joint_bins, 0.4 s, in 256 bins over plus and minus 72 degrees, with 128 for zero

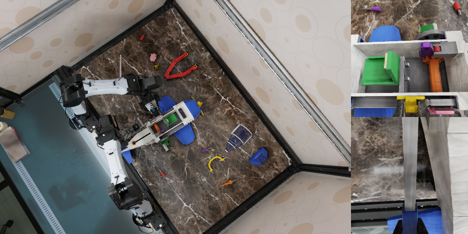R joints 78 115 91 -66 0 80, 86 65 91, -2 0 -100, -8 -100 0, 13. L joints -22 102 68 -36 43 67, 309 59 123, -2 -72 -69, -99 9 -7, 14. Camera 262 -157 1346, 9 12 -99, 81 -59 0

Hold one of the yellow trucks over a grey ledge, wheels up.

128 128 128 128 128 128 24 127 124 123 130 128 127 0
